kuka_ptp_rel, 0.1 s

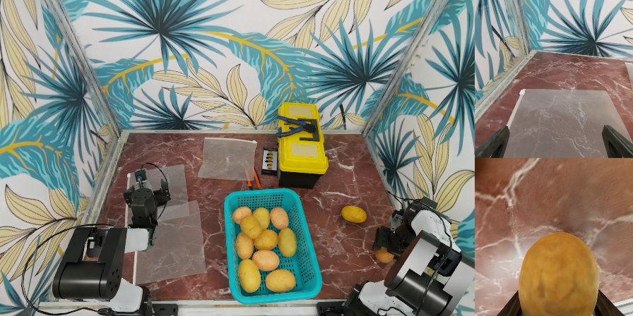R joints -42 80 47 -55 -1 -15, 169 -448 53, 2 -1 -100, -43 -90 0, 61. L joints -1 87 22 48 -16 -4, 389 342 113, 92 25 -30, 26 -97 -1, 93. Camera -120 49 895, 63 -2 -78, -2 -100 2

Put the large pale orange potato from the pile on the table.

R: PTP_REL {A1 0.08, A2 0.34, A3 -0.68, A4 1.11, A5 0.14, A6 0.12}
R: GRIP(20.4)
